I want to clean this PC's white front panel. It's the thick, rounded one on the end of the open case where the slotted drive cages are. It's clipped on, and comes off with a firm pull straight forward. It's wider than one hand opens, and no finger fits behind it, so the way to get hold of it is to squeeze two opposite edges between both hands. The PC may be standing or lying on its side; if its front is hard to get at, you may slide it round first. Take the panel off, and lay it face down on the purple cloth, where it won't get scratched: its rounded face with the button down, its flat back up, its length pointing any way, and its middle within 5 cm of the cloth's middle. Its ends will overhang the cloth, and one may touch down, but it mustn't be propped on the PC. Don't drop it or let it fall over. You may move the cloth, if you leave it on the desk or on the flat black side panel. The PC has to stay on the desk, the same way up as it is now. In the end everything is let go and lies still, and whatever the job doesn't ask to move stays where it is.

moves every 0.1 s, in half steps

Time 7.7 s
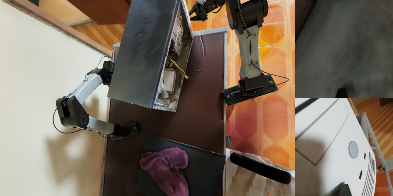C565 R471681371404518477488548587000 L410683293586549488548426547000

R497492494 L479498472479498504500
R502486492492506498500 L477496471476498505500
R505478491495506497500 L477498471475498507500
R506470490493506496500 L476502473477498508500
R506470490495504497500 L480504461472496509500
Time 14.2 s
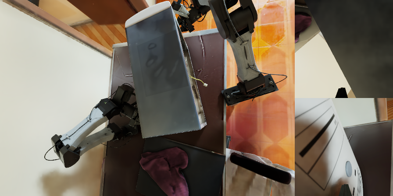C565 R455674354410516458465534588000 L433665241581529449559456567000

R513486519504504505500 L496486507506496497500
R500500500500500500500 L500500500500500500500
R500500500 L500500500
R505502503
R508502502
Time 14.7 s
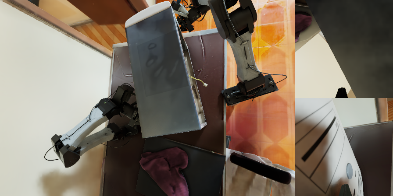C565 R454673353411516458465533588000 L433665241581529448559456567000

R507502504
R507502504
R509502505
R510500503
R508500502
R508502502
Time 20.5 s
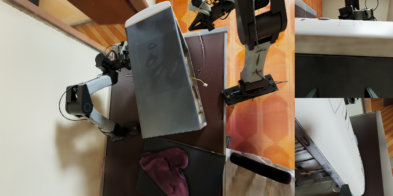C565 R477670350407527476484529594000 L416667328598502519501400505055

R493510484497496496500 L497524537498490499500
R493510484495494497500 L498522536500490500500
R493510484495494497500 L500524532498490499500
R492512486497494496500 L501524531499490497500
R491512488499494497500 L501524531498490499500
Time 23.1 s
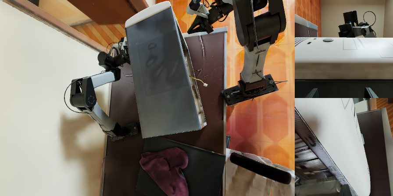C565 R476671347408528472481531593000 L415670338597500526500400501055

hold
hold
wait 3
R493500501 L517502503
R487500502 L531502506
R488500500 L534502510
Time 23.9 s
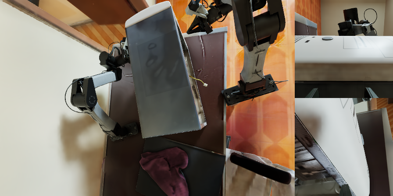C565 R475671348408529472480530593000 L419670337597500524500400502055

R485498498 L526500515
R481498496 L519496520
R485496494 L511492522
R489490491494504499500 L511490522504496500500
R490486494 L511488522506496501500
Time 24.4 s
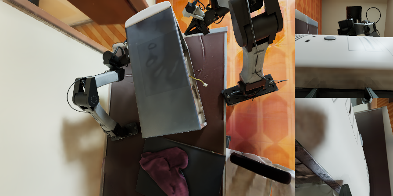C565 R471674348409529472481531593000 L423672337597501524500400505055

R489480491497502501500 L513486519507498499500
R489472491498500503500 L514486515509500500500
R491472492 L518484513509502500500
R489470491503498506500 L522484510510504499500
R489468491505498507500 L523484508510504499500
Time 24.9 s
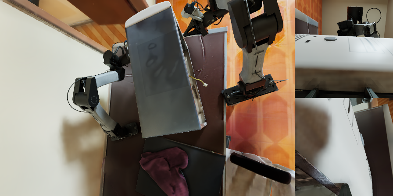C565 R470674347409529471481534592000 L423672337597501524500400505055

R489470491505498507500 L522484510509502500500
R489468491505498507500 L522484510509502500500
R489468491505498507500 L522484510509502500500
R489468491507498508500 L522484510509502500500
R489468491507498508500 L522484510509502500500
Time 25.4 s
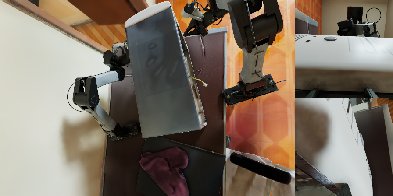C565 R470674347409529471482534592000 L423672337597501524500400505055

R490468490507498508500 L522484510509502500500
R490468490505496507500 L522484510509502500500
R490468490505496507500 L522484510509502500500
R489470491507496508500 L522484510510502499500
R489470491507496508500 L514486512509500500500
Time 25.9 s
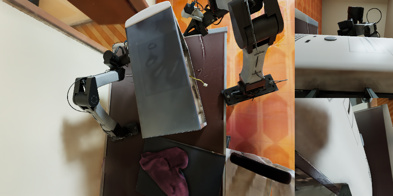C565 R470674347409529472482534592000 L423672337597501524500400505055

R491472492504498509500 L506488515509496500500
R491472492502498508500 L506488515509496500500
R489474491502498508500 L500488516509496500500
R491476492501498510500 L493490517509496500500
R491480492500496509500 L488492516509496500500
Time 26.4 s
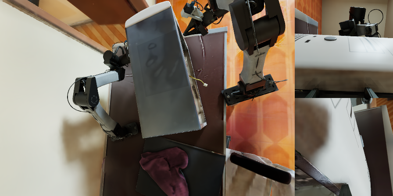C565 R470673347409531473482531593000 L423672337597501524500400505055

R491480492497496510500 L484494516509498500500
R490480494500496509500 L480496516509498500500
R490480494500496509500 L482496515509498500500
R490480494500496509500 L482492515509498500500
R490480494500496509500 L484488516509498500500
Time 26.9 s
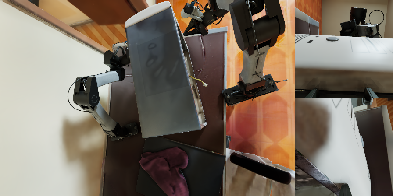C565 R470673347409531472482531593000 L423673337597501524500400506055

R490480494500498509500 L485488514509498500500
R490480494500498509500 L485488514509498500500
R491480492497496510500 L485488514509498500500
R491480492500496509500 L489488512509498500500
R490480494500496509500 L493492508507500499500
R490480494500498509500 L499496502
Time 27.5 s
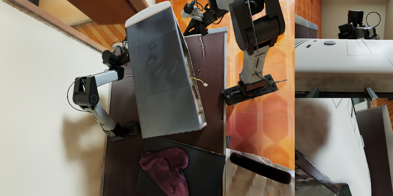C565 R470673347409531472482531593000 L421672339597500525500400502055

R490480494500498509500
R490480494500496509500
R490480494500496509500
R490486494500496509500 L503500502
R490490494500496509500 L509500505
R490490494500498509500 L511500504
R490490494500498509500 L514500503
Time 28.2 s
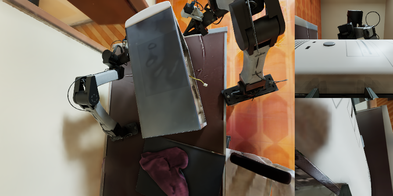C565 R470673347409530473482531593000 L421672339597500525500400501055

R489490491499496511500 L518500501
R489488491498496508500 L522500498
R485486489497496510500 L528500495499504502500
R485486487499494511500 L535500490500506500500
R479482484498492512500 L540496486500508500500
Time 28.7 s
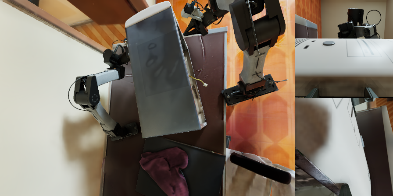C565 R470673347409530473482531593000 L423672339597500523500400501055

R476480482497492514500 L538496485500508500500
R474480481497492514500 L538498485500508500500
R473478478497490514500 L541498484500508500500
R472476477496490516500 L545498482500508500500
R468476475496488516500 L550496480500510500500
R467474472497488517500 L555496476500512500500
R466472471496488519500 L558496475500512500500
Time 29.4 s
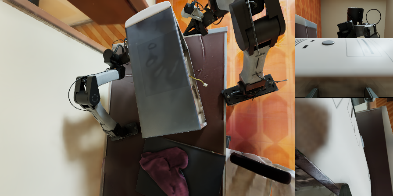C565 R470673347409530473482531593000 L423672339597500523500400501055

R466472471495488518500 L558496475500512500500
R466472471495488518500 L558496475500512500500
R466472471495486518500 L557496477500512500500
R466472471496486516500 L558496475500512500500
R466472471497486517500 L558496475500512500500
R465472473497488517500 L557496477500512500500
R465472473497488517500 L558496475500512500500
R466472471495486518500 L558496475500512500500
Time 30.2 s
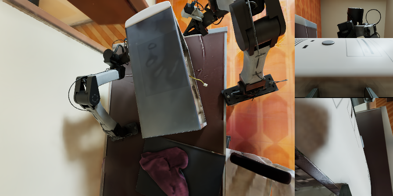C565 R470673347408530473483531593000 L423672339597500523500400501055

R466472471495486518500 L557496477500512500500
R465472473497486517500 L557496477500512500500
R466476474497484521500 L568492469500514500500
R467480472497480526500 L581488466500514500500
R465480473496480528500 L588488467500514500500
R464482478499484527500 L598488461500516500500
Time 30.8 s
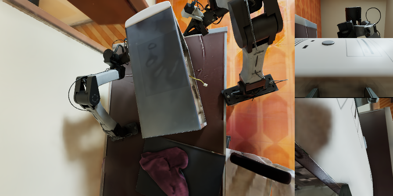C565 R471673346409528470479531593000 L423672339597500523500400501055

R464484478499488522500 L604486458500518500500
R464484478496488519500 L607486457500520500500
R461484476493488517500 L607486457503520499500
R461484476495488518500 L606486454503520499500
R460484477495490518500 L604486453503520499500
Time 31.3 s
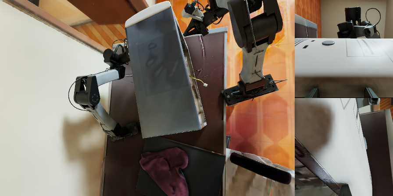C565 R470673346408527470478529593000 L423672339597500523500400501055

R458484481495490518500 L604486453503520499500
R460484482494488515500 L603486452503520499500
R463482484495488513500 L603486452503520499500
R461482487497488514500 L603486452503520499500
R459482491498488515500 L603486452503520499500
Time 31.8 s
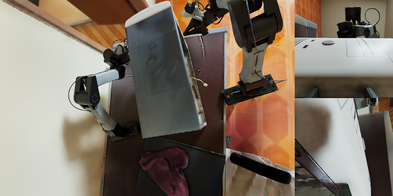C565 R470673347408526471478529593000 L423672339597500523500400501055

R460482489497488514500 L603486452503520499500
R458482488497488514500 L603486452503520499500
R458482488497488514500 L603486452503520499500
R457482487496488516500 L603486452503520499500
R457482487496488516500 L603486452503520499500
R457482487496488516500 L603486452503520499500
R457482487496488516500 L603486452503520499500
R457482487496488516500 L603486452503520499500
R457482487496488516500 L603486452503520499500
R457482487496488516500 L603486452503520499500
R457482487496488516500 L603486452503520499500
R457482487496488516500 L603486452503520499500
R458480490497490517500 L603486452501520498500
R458478493497490517500 L603486452503520499500
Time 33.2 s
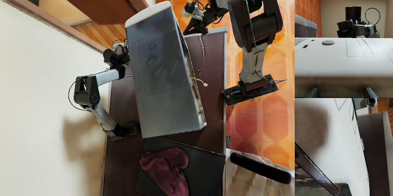C565 R470673348408526471479528594000 L423672339597500523500400501055

R461476492496490516500 L603488452501520498500
R452474491499488518500 L603488452501520498500
R452474491497490517500 L603488452501520498500
R454472492499490518500 L603488452500520500500
R457474483493488517500 L603486452501520498500
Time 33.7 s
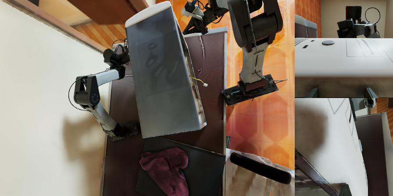C565 R470672348408526472479528594000 L423672339597500523500400501055

R444472485499488518500 L603486452503520499500
R445474480496488516500 L603488455500520500500
R436476475497486517500 L602488454500520500500
R450480470485488510500 L602486454503520499500
R475488458473492503500 L600488453503520499500
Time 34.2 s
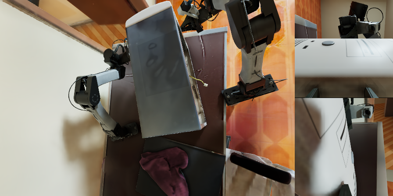C565 R465671352407523473476516596000 L424672339597500523500400501055

R480488459476492505500 L602488454501520498500
R482490458479490504500 L600488453501520498500
R488492456477490503500 L600488453500520500500
R487492458481490505500 L598488452500520500500
R487492458483490506500 L598488452500520500500
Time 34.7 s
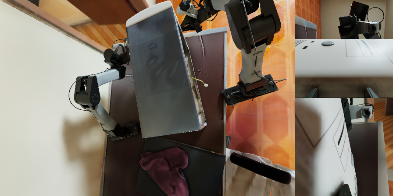C565 R464670352407523473477519596000 L424671339597500523500400501055

R487492458481490505500 L598488452500520500500
R496498475479496497500 L592484455503520499500
R504504493478502490500 L588482458503518499500
R509508508477508485500 L583478462504516500500
R517514523477512480500 L577474465505516498500
R533516523481510485500 L568470469507514499500
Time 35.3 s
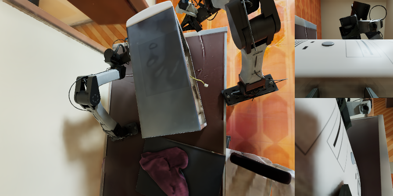C565 R465670352408528473481528594000 L425671339597500524500400501055

R547520522489506491500 L560466474508510498500
R559528510 L559464476510510499500
R556532502504500500500 L558464478510510499500
R550528505512500502500 L558462478510510499500
R537526503512500502500 L558462478510510499500
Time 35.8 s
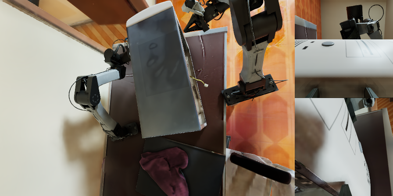C565 R472669349409528470480534592000 L425671339597500524500400501055

R527526497511502501500 L558462478510510499500
R522526489 L558462478510510499500
R522522489 L558462478510510499500
R521508496 L558462478510510499500
R514504499505504498500 L558462478510510499500
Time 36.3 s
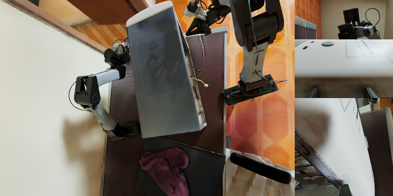C565 R473671346408527470479532592000 L425671339597500524500400501055

R507506499 L558462478510510499500
R504510497 L558462478510510499500
R505508498497504494500 L558462478510510499500
R507508499494504494500 L558462478510510499500
R510510503494504494500 L558462478510510499500
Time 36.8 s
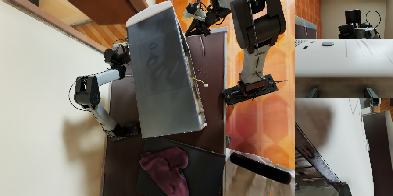C565 R472671345408526471479529593000 L425671339597500524500400501055

R511510504497504494500 L558462478510510499500
R510510506497504494500 L558462478510510499500
R512510507498504495500 L558462478510510499500
R511510504498504495500 L558462478510510499500
R510510503 L558462478510510499500
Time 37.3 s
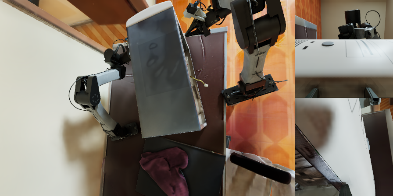C565 R473671345408527471479531593000 L425671339597500524500400501055

R507508504 L558462478510510499500
R506504506 L558462478510510499500
R504502505 L558462478510510499500
R503500504 L558462478510510499500
L558462478510510499500
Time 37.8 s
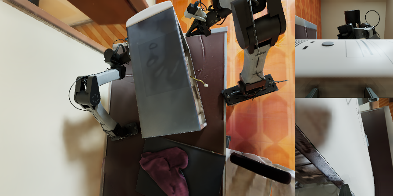C565 R473673345409529471481531593000 L425671339597500524500400501055

L558462478510510499500
L558462478510510499500
R496498500 L558462478510510499500
R491500500 L558462478510510499500
R488500498 L558462478510510499500
R487500495 L558462478510510499500
R487496490495498502500 L557462477510510499500
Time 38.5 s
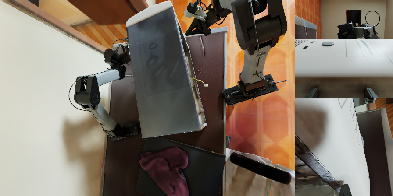C565 R473673347408529474482529594000 L425671339597500524500400501055

R483494486495496504500 L558462478510510499500
R479492481497494505500 L559462476510510499500
R475488479496492507500 L563462474510512499500
R473484475494490510500 L570462470510514499500
R465478469495488513500 L579462466510516499500
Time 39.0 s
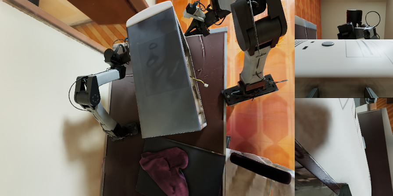C565 R472673346408529473482529594000 L425671339597500524500400501055

R458474465494484515500 L583460462511518497500
R452470459493482517500 L589460460511518497500
R448468457494480519500 L593460458510520499500
R448468454493480521500 L593460456510520499500
R444464452493478521500 L596460455511520497500
R440462448492478523500 L600460453511522497500
R437458444492476526500 L604460450511522497500
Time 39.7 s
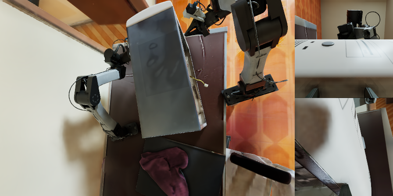C565 R472673346408529474483529594000 L425671339597500524500400501055

R433456439490474526500 L606460450511522497500
R435456440490474526500 L606460450511522497500
R434456442492474526500 L606460450511522497500
R434456442492474526500 L606460450511522497500
R435456440492472526500 L606460450511522497500
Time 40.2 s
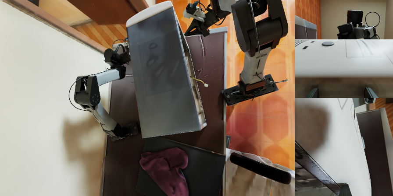C565 R472673346408529474483530594000 L425671339597500524500400501055

R435456440491472527500 L606460450511522497500
R434456442494472527500 L606460450511522497500
R433456444494472527500 L606460450511522497500
R433456444494472527500 L605460449511522497500
R429452439493470528500 L606464450508522498500
R423450436494470531500 L607466448508522498500
R420446434495468534500 L609470449508522498500
R417444431494466536500 L609472449505522498500
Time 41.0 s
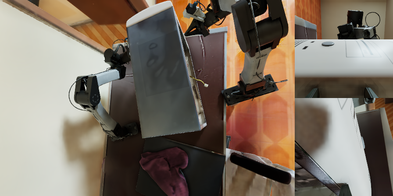C565 R472673346408529475483530594000 L425671339597500524500400501055

R416442432494466536500 L609472449505522498500
R415440434496464536500 L609470449505522498500
R416440437496466535500 L609472449505522498500
R416438441498466536500 L609472449505522498500
R415438443498466536500 L609470449505522498500
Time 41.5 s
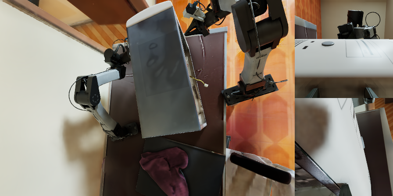C565 R472673346408529475484529594000 L425671339597500524500400500055

R414438445498466536500 L609472449505522498500
R416438446498466536500 L609472449505522498500
R415438443498466536500 L609472449505522498500
R414438445500466537500 L609472449505522498500
R415438443497466537500 L609472449505522498500
R415438443497466537500 L609472449505522498500
R415438443497466537500 L609472449505522498500
R415438443497466537500 L609470449505522498500
R415438443497466537500 L609472449505522498500
R416438441496466536500 L609470449505522498500
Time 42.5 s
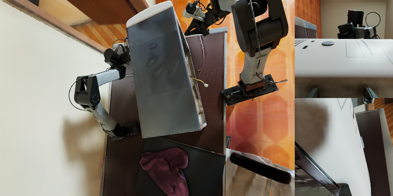C565 R472673347408529475484528594000 L425671340597500524500400500055

R500500500500500500500 L610472447505524498500
L609470449505524498500
R496498495 L610470447505524498500
R494498494 L608470446505522498500
R486490488499494506500 L607470448505522498500
R474482481499490511500 L605468449506522497500
R468476475499488513500 L604466450508522498500
R461472471499484518500 L601464451508522498500
R459468468499484518500 L600464453508522498500
R455464466498482520500 L600464453508520498500
R453462462499480522500 L600462453508520498500
R447458459498478524500 L599462455508520498500
R447458459498478524500 L599462455508520498500
R447458463498480524500 L599462455508520498500
R447458468498480524500 L599462455508520498500
R446458470498478524500 L599462455508520498500
R445458471498478524500 L600462453508522498500
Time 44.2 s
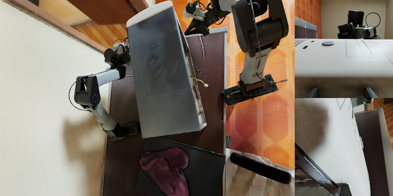C565 R472673347408530476484528595000 L425671340597500524500400500055

R444458473500478525500 L600462453508522498500
R445458471497480526500 L600462453508522498500
R445458471497480526500 L600462453508522498500
R445458471497480526500 L600462453508520498500
R445458471497478526500 L600462453508520498500
R444458469497478526500 L600462453508522498500
R445458471499480527500 L600462453508522498500
R444458469497480526500 L600462453508522498500
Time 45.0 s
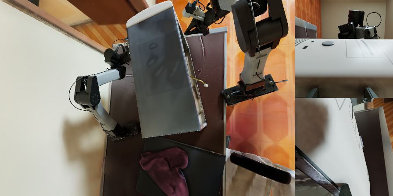C565 R472673348408531476484527595000 L425671340597500524500400500055

R444458469497480526500 L600462453508522498500
R445460467497478526500 L600462453508522498500
R446460465497478526500 L600462453508522498500
R441458462496476528500 L600462453508522498500
R437458457495476529500 L601462451508522498500
R435456456495474529500 L601462451508522498500
R434456454495474529500 L603462452508522498500
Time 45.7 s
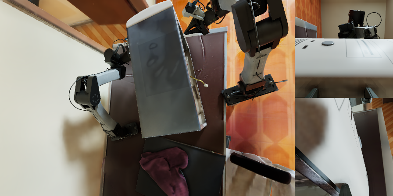C565 R472673348408531476484527595000 L425671340597500524500400500055

R432454450495472529500 L604462450508522498500
R431454452495472529500 L604462450508522498500
R431454455495472529500 L604462450508522498500
R431454456495472529500 L604462450508522498500
R431454459497472530500 L604462450508522498500
R431454459497474530500 L604462450508522498500
R431454459497474530500 L604462450508522498500
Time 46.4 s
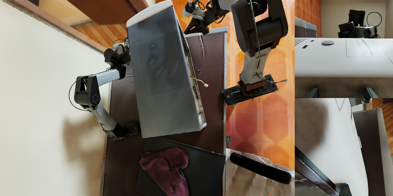C565 R471673349408531477484525595000 L425671340597500524500400500055

R431454455495472529500 L604462450508522498500
R433454451492472530500 L603462452508522498500
R432454453492472530500 L603462452508522498500
R433454451492472530500 L603462452508522498500
R433454451492472530500 L603462452508522498500
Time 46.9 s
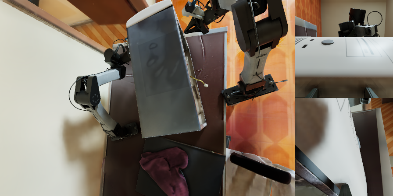C565 R471672349408532477484525596000 L425671340597500524500400500055

R432454450492472530500 L603462452508522498500
R433454451492474530500 L603462452508522498500
R432456457492474530500 L599462455508518498500
R435460461491474527500 L592462455509514500500
R436462466491474527500 L585460459509510500500
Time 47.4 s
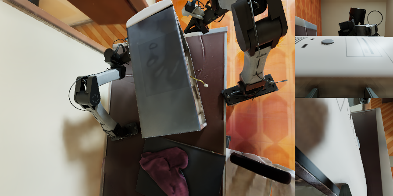C565 R471673350408532476484525595000 L425671339597501524500400500055

R440464473494474527500 L577460461509504500500
R441464474494476527500 L570460466509500500500
R442466477496478528500 L565460470509498500500
R442466477496480528500 L561460473511498501500
R442466477497480526500 L560458479512498500500
